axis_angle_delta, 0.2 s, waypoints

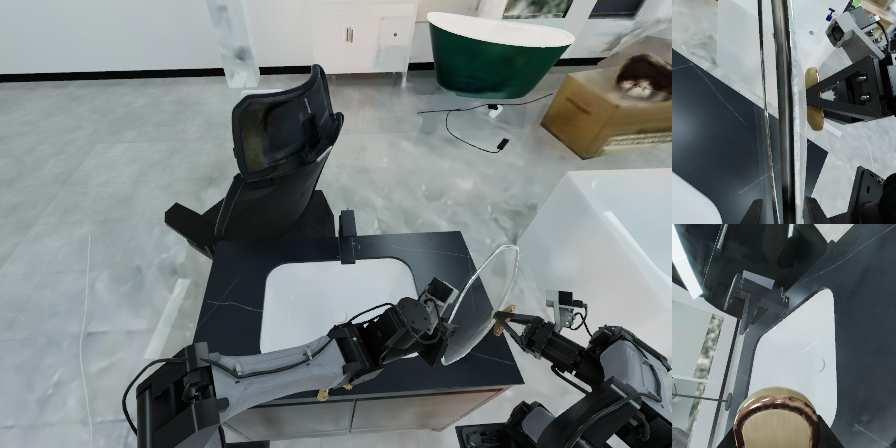R 208 -317 163, 76 59 -26, 11 -51 -86, 34. L 182 -174 206, 32 -86 -41, -84 -45 31, 23. Camera -62 64 808, 66 -4 -75, -6 -100 0

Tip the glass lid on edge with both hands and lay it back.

right position: 0.0 0.2 0.4; rotation: 0.96 0.16 -0.22 1.9; gripper: 0.0
left position: 0.4 0.0 -0.3; rotation: -0.24 0.55 0.80 1.5; gripper: 1.2
